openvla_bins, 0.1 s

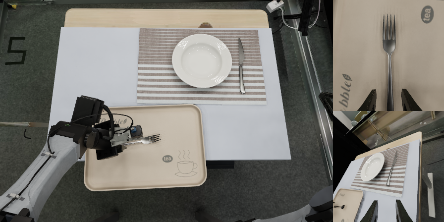R 434 -40 693, -52 -63 58, 77 -6 63, 26. L -138 97 788, 41 19 89, 19 94 -29, 37. Camera 832, 2 -29 -96

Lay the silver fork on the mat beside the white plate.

128 128 128 128 128 128 72 128 129 129 128 128 128 99
